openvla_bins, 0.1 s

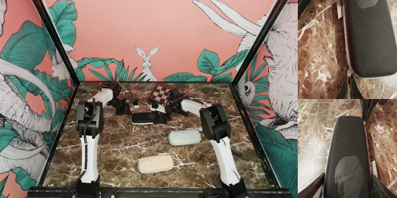R 36 112 1027, -78 43 44, -7 -77 63, 76. L -119 91 1045, 54 53 66, 0 78 -62, 4. Camera 895, 0 -63 -78

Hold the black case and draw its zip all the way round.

128 128 128 128 128 128 172 126 132 125 129 116 113 0
